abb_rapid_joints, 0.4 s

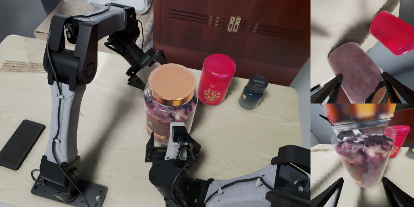R joints 81 86 17 44 61 28, 186 9 106, 93 30 -22, 28 -95 -10, 90. L joints -5 128 106 -88 54 -15, 360 85 123, -27 -79 -55, 47 -61 64, 92. Camera -125 -28 700, 56 14 -82, 25 -97 0
T_ROB_R: MoveAbsJ [80.8,85.7,17.0,44.2,60.6,27.7], vmax, fine, tool0;
T_ROB_R: g_MoveTo 90.4;
T_ROB_L: MoveAbsJ [-4.6,128.4,105.9,-87.7,54.4,-14.7], vmax, fine, tool0;
T_ROB_L: g_MoveTo 92.0;

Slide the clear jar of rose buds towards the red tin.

T_ROB_R: MoveAbsJ [83.0,95.5,20.3,53.2,72.3,21.9], vmax, fine, tool0;
T_ROB_R: g_MoveTo 90.3;
T_ROB_L: MoveAbsJ [-4.5,128.4,105.6,-87.8,53.4,-14.1], vmax, fine, tool0;
